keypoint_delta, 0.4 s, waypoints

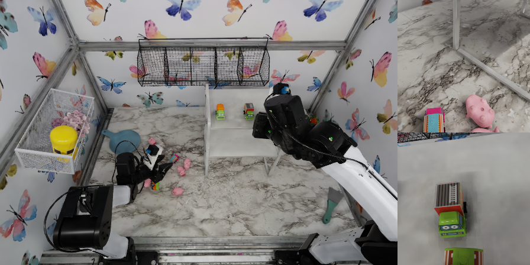R 194 479 445, -9 52 85, 99 15 1, 24. L -130 758 469, 68 32 66, 71 -4 -70, 46. Camera 872, 0 77 63, 100 -1 0

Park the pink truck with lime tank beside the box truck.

R511491505518516495509506495 L486512498483510520482505506
